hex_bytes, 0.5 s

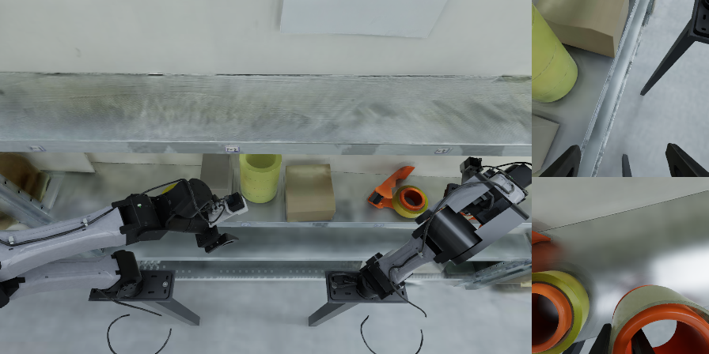R 551 787 392, 11 90 41, 96 0 -26, 18. L -74 727 286, 63 75 20, 31 -1 -95, 75. Camera 869, 2 86 51, 100 -2 0

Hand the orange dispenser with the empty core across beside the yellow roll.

6B760465493B7F0530FFF8008008008008008002D8
